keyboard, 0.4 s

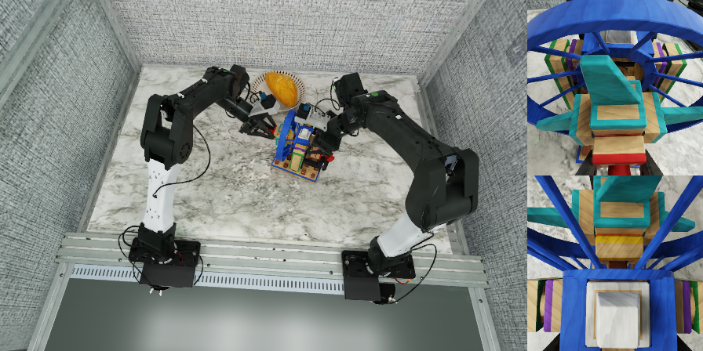R 147 709 482, -49 86 17, 34 0 94, 66. L 29 724 525, 81 48 -34, -36 -6 -93, 31. Camera 865, 0 89 46, 100 0 0

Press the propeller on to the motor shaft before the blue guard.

R> d1 L> a2 w1 x31
